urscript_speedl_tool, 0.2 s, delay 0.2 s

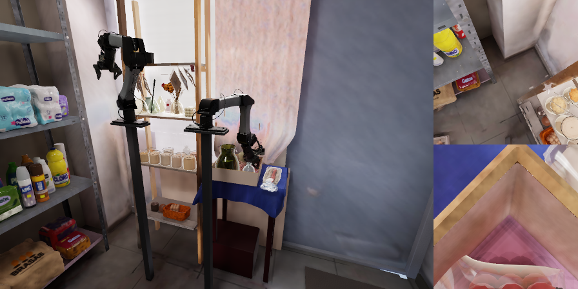R 260 590 1349, 41 89 21, 46 0 -89, 58. L -658 11 1339, -44 80 42, 69 0 72, 92. Camera 260, 0 31 95, 100 0 0

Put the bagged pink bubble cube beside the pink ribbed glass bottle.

speedl(in_tool([0.002, -0.001, -0.001, 0.00, 0.01, 0.00]), a=5) # right
rq_move(143) # right
speedl(in_tool([0.000, 0.000, 0.000, 0.00, 0.00, 0.00]), a=5) # left
rq_move(0) # left
